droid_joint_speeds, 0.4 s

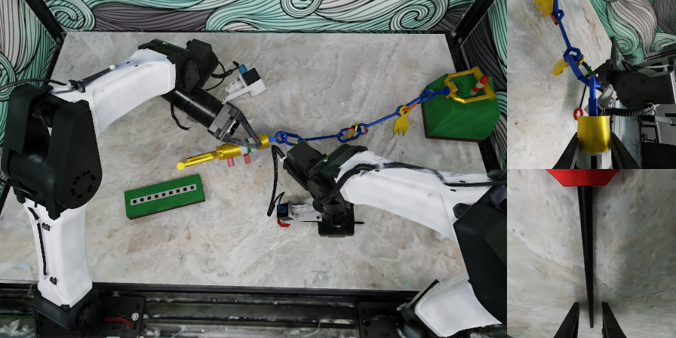R joints 40 97 52 -54 10 -48, 198 -178 15, -1 -24 -97, 100 -3 -1, 21. L joints -24 126 100 -66 64 27, 318 -1 138, -39 -82 -42, -54 -17 82, 28. Camera -2 -18 698, 42 3 -91, 2 -100 -2

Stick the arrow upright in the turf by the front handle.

[0.00, 0.00, 0.00, 0.00, 0.00, 0.00, 0.81, 0.00, 0.00, 0.00, 0.00, 0.00, 0.00, 1.00]
